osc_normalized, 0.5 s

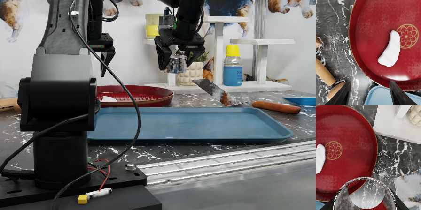R 456 -77 104, 49 2 -87, 3 -100 -1, 69. L 470 147 93, 27 -1 -96, -8 -100 -1, 65. Camera -454 385 187, 89 -41 -18, -42 -91 0

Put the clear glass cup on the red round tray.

[0.196, 0.246, -0.052, -0.005, 0.009, 0.110, 0.39, -0.111, 0.298, 0.093, 0.013, -0.069, 0.405, -0.32]
